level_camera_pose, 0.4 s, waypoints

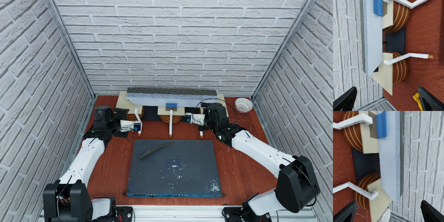R 185 670 536, -19 49 85, 6 -86 51, 91. L -187 683 500, 34 56 75, -3 81 -59, 91. Camera 890, 1 78 63, 100 -1 0
R546667384481549585506414551091 L453671375534556575497581441091

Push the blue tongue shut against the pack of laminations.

R542671377472556578501419559092 L453671375534556575497581441092
